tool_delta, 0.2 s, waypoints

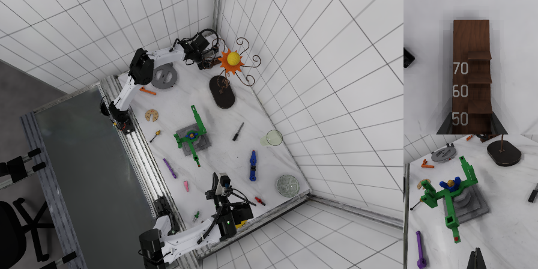R 54 767 -52, -19 50 84, 97 25 7, 0. L 30 958 615, 46 86 21, 40 0 -92, 35. Camera 976, 0 98 17, 100 0 0

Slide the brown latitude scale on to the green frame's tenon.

R500500500500500500500 L498501499499499500465
